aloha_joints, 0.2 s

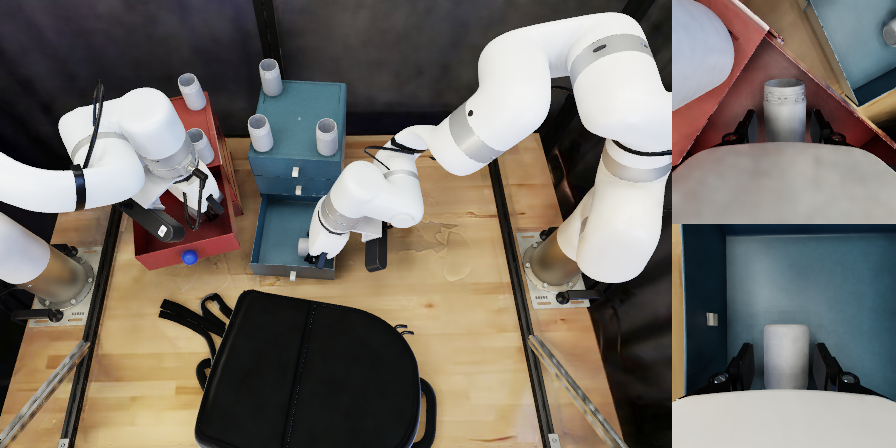R joints -22 18 16 47 -12 10 -171, 51 -10 37, 0 34 -94, 99 -10 -4, 54. L joints 57 -28 -39 38 -18 61 -201, 93 203 171, 3 1 -100, -62 -78 -2, 56. Camera -328 -54 946, 43 -1 -90, -4 -100 -1
[0.995, -0.483, -0.689, 0.659, -0.318, 1.061, -3.514, 0.63, -0.383, 0.317, 0.278, 0.818, -0.214, 0.167, -2.991, 0.60]

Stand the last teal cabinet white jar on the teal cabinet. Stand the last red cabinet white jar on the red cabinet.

[0.999, -0.476, -0.693, 0.657, -0.317, 1.057, -3.517, 0.63, -0.378, 0.326, 0.272, 0.818, -0.219, 0.163, -2.989, 0.61]
